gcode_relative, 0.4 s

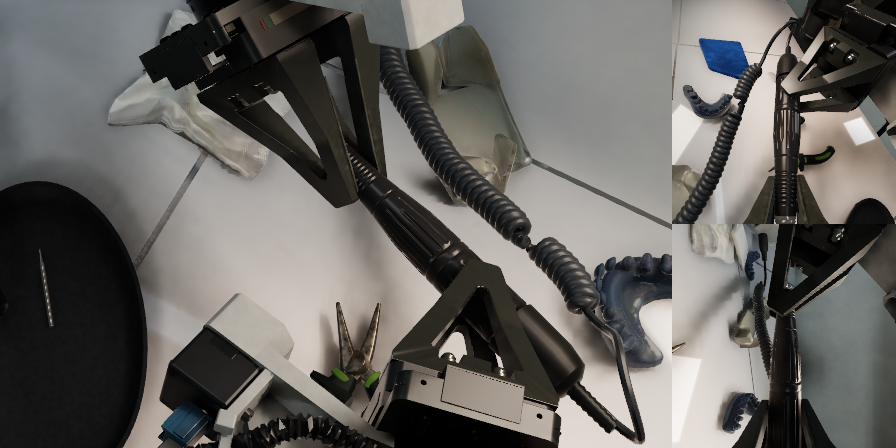R 206 -24 104, 92 28 -28, 32 -8 95, 22. L 240 51 98, -45 -77 -45, -88 31 35, 15. Camera -24 -77 753, 34 17 -93, 47 -88 1

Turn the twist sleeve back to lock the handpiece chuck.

T1 G91 G1 X-0.3 Y0.5 Z0.0 A1.8 B5.2 C-0.3 S0.0
T2 G91 G1 X1.0 Y0.7 Z-0.6 A0.0 B0.0 C0.0 S0.0
